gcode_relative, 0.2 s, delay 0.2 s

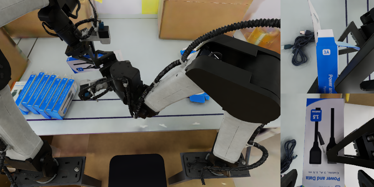R 322 102 150, 84 53 -13, 5 16 99, 93. L 341 136 155, -4 -42 -91, -100 0 4, 22. Camera -75 -8 554, 55 -4 -83, -4 -100 2

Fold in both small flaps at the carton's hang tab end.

T1 G91 G1 X-0.3 Y0.1 Z-0.2 A0.0 B0.0 C0.0 S93.9
T2 G91 G1 X0.0 Y0.0 Z0.0 A0.0 B0.0 C0.0 S19.3
